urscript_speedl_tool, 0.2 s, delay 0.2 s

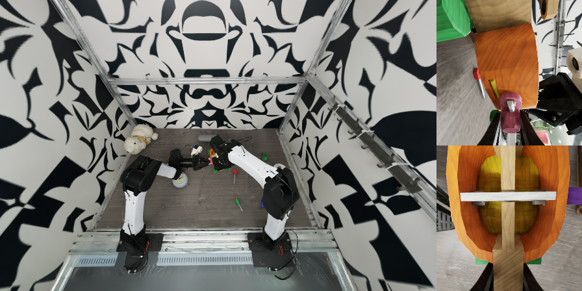R 22 672 392, -7 97 25, 96 -1 28, 26. L -56 694 428, 100 2 2, 3 -99 -17, 19. Camera 801, 0 78 63, 100 -1 0

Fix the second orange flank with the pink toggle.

speedl(in_tool([0.000, 0.000, 0.000, 0.00, 0.00, 0.00]), a=5) # right
rq_move(255) # right
speedl(in_tool([-0.001, -0.013, -0.003, 0.17, -0.01, 0.54]), a=5) # left
rq_move(255) # left
